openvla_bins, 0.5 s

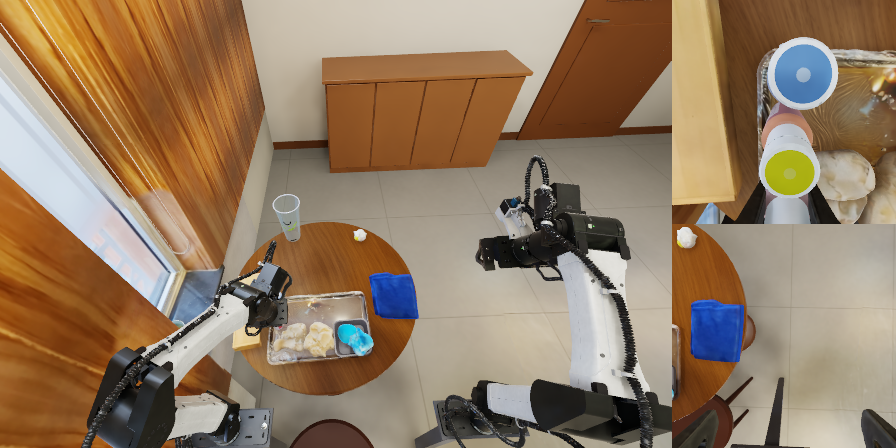R 380 76 667, -1 25 97, 100 -5 3, 94. L -176 267 821, 2 44 90, 99 -10 3, 23. Camera 871, -3 -66 -75

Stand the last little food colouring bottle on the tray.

128 128 128 128 128 128 255 128 128 128 128 128 127 47
